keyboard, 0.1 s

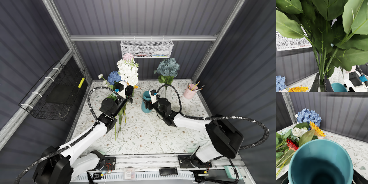R 74 611 443, -49 23 84, 86 0 51, 77. L -36 433 398, 54 -24 80, 83 0 -56, 8. Camera 790, 0 78 63, 100 0 0

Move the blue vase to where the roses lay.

R> r1 x42 L> x8
